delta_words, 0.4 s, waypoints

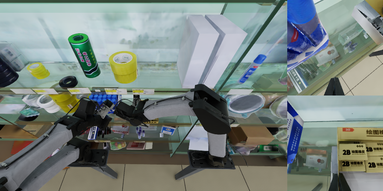R -45 589 378, -5 72 69, 100 5 3, 3. L -196 601 333, 38 78 50, 81 -2 -59, 2. Camera 656, 0 76 65, 100 0 0

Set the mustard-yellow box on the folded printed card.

R right 1 down 8 near 3 tipnear 1 cw 1 tipright 1 close 2 L left 12 up 12 away 6 tipaway 1 ccw 3 open 1
